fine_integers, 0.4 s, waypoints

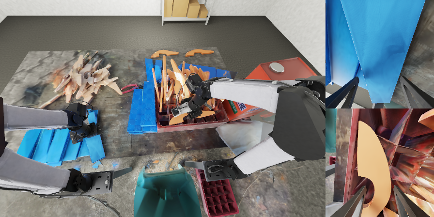R 292 -171 133, -1 17 -99, 96 29 4, 61. L 226 383 48, -2 20 -98, 38 -90 -19, 92. Camera 66 5 690, 43 -7 -90, -9 -100 4
29155,-17148,13339,-17955,-24340,-1964,6144,22615,38349,4847,-28831,-5721,-227,9200

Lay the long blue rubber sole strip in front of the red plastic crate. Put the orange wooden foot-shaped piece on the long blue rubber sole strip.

29637,-17134,13033,-18003,-24367,-2081,6102,23424,38320,4521,-28893,-5781,-687,9200
